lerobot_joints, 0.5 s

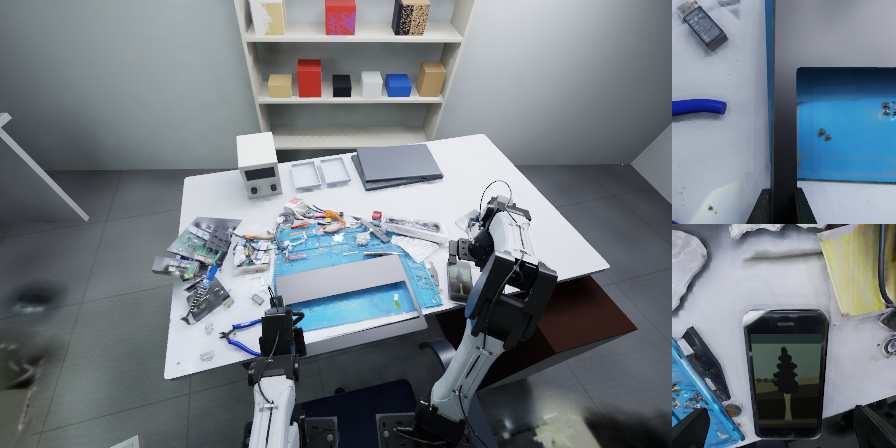R joints -27 122 103 -66 -2 -14, 386 -345 71, 9 -1 -100, -23 -97 -2, 91. L joints 4 49 16 -24 -3 -6, 217 175 26, 54 10 -84, 18 -98 0, 16. Camera -42 64 806, 63 -4 -78, -4 -100 2
{"right_j1.pos": -27.4, "right_j2.pos": 122.1, "right_j3.pos": 102.7, "right_j4.pos": -65.7, "right_j5.pos": -2.2, "right_j6.pos": -14.0, "right_grip.pos": 99, "left_j1.pos": 4.4, "left_j2.pos": 49.1, "left_j3.pos": 15.9, "left_j4.pos": -23.6, "left_j5.pos": -3.3, "left_j6.pos": -5.7, "left_grip.pos": 17}

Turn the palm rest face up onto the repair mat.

{"right_j1.pos": -27.3, "right_j2.pos": 124.0, "right_j3.pos": 100.1, "right_j4.pos": -65.2, "right_j5.pos": -0.3, "right_j6.pos": -15.4, "right_grip.pos": 100, "left_j1.pos": 4.4, "left_j2.pos": 49.1, "left_j3.pos": 15.8, "left_j4.pos": -23.6, "left_j5.pos": -3.3, "left_j6.pos": -5.7, "left_grip.pos": 0}
